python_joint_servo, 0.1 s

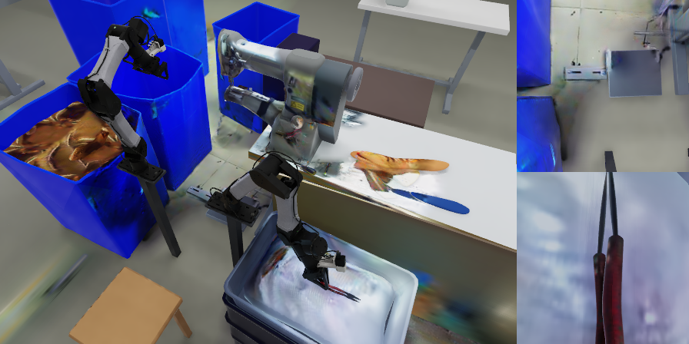R joints -102 123 42 40 5 -28, -101 -656 -61, -24 -70 -67, -92 -5 39, 16. L joints 11 76 99 -85 8 11, 271 267 306, 47 -3 -88, -2 -100 2, 92. Camera -596 -645 1021, 59 30 -75, 45 -89 0
right.servo_j([-1.775, 2.139, 0.725, 0.693, 0.092, -0.481])
right.gripper.move(0.016)
left.servo_j([0.201, 1.327, 1.733, -1.487, 0.131, 0.189])
left.gripper.move(0.092)

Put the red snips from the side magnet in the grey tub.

right.servo_j([-1.781, 2.144, 0.714, 0.720, 0.072, -0.465])
right.gripper.move(0.009)
